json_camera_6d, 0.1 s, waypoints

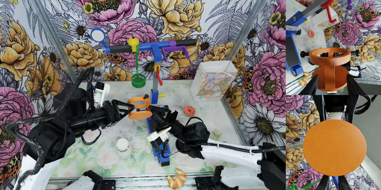R 29 54 555, -78 -60 -15, 48 -42 -77, 16. L -52 53 499, 81 -15 57, 48 -41 -78, 49. Camera 860, 0 -64 -77
{"right": {"position": [0.029, 0.054, 0.555], "rotation": [-0.402, 0.675, -0.619, 0.476, -0.423, -0.771], "gripper": 0.016}, "left": {"position": [-0.052, 0.053, 0.499], "rotation": [-0.351, -0.901, 0.255, 0.477, -0.406, -0.779], "gripper": 0.049}}

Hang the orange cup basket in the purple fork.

{"right": {"position": [0.030, 0.054, 0.556], "rotation": [-0.409, 0.669, -0.620, 0.471, -0.427, -0.772], "gripper": 0.000}, "left": {"position": [-0.049, 0.050, 0.508], "rotation": [-0.360, -0.896, 0.260, 0.481, -0.417, -0.771], "gripper": 0.050}}
